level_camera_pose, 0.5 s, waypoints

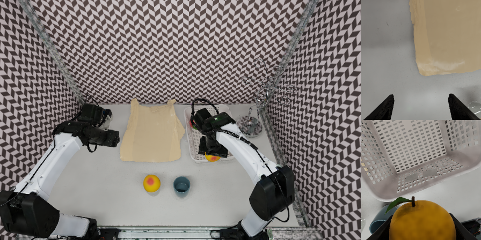R 134 712 397, 13 98 14, 97 -9 -23, 68. L -314 691 457, 6 89 45, 99 0 -13, 72. Camera 892, -1 78 63, 100 1 0
R533678349513598514597491477068 L421673364506589545599500487072

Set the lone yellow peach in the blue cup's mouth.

R526681336490598515599509508060 L422673365506589546599500487072
